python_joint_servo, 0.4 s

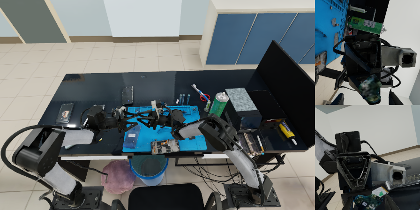R joints 47 144 87 78 -39 30, 337 119 169, 3 96 28, 96 5 -27, 35. L joints -18 97 38 47 59 -93, 321 141 166, 21 -97 -10, 24 -5 97, 49. Camera -126 17 821, 64 1 -77, -1 -100 -2
right.servo_j([0.825, 2.520, 1.522, 1.355, -0.683, 0.519])
right.gripper.move(0.035)
left.servo_j([-0.316, 1.690, 0.658, 0.827, 1.033, -1.620])
left.gripper.move(0.049)

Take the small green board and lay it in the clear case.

right.gripper.move(0.032)
left.servo_j([-0.327, 1.727, 0.698, 0.841, 1.012, -1.624])
left.gripper.move(0.044)
